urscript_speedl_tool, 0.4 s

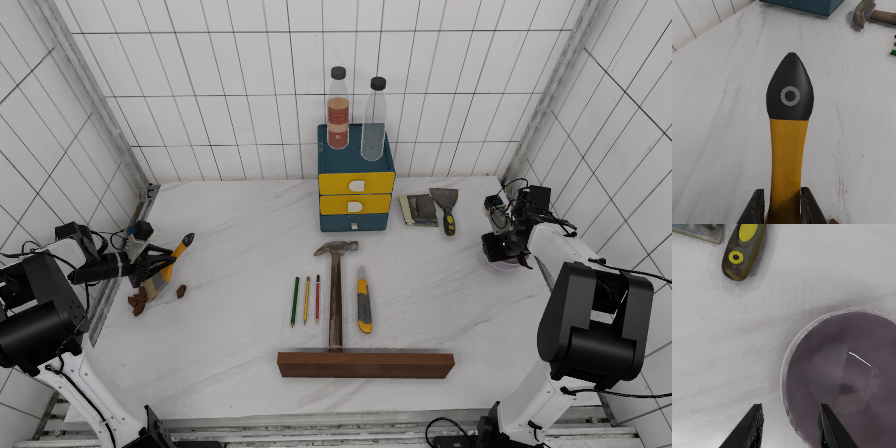R 388 716 523, 4 87 49, 97 -14 17, 36. L -403 715 496, 69 50 53, 58 6 -81, 20. Camera 805, 0 77 64, 100 0 0

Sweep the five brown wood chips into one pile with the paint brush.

speedl(in_tool([0.000, 0.000, 0.000, 0.00, 0.00, 0.00]), a=5) # right
rq_move(156) # right
speedl(in_tool([0.013, 0.003, -0.013, 0.00, 0.00, 0.05]), a=5) # left
rq_move(255) # left
